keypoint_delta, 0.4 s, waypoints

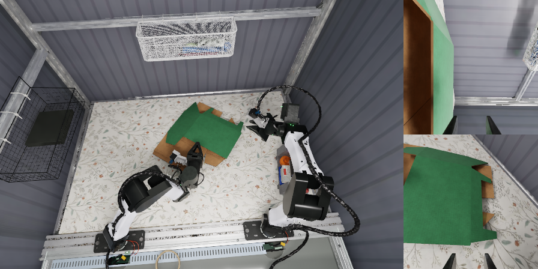R 200 773 502, -63 57 52, 49 -23 84, 26. L -31 866 450, 15 -1 99, -2 -100 -1, 27. Camera 962, -1 86 51, 100 1 0

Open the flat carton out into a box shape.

R528501505465475455462492469 L507508499499505500499496500
